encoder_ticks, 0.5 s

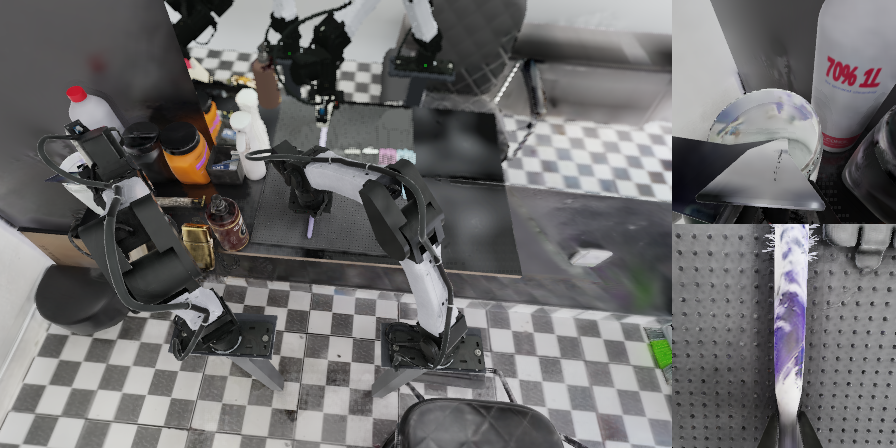R joints 46 123 91 -50 11 47, 328 68 25, 24 -2 -97, -3 -100 1, 9. L joints 39 85 49 6 -15 -3, 311 538 172, 49 73 -47, 80 -59 -9, 24. Camera -166 -7 831, 49 1 -87, 6 -100 2
2570,3449,3088,1482,2178,2581,9,2488,3011,2605,2118,1879,2019,24

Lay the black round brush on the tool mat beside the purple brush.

2570,3449,3086,1485,2178,2581,24,2496,3008,2604,2114,1885,2025,0
